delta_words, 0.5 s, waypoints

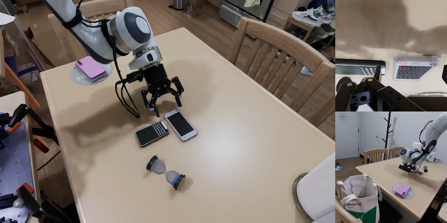R 4 514 412, 36 71 -61, 85 2 52, 87. Camera 533, 0 78 63, 100 1 0

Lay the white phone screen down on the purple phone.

R right 7 down 8 away 2 tipright 1 open 1
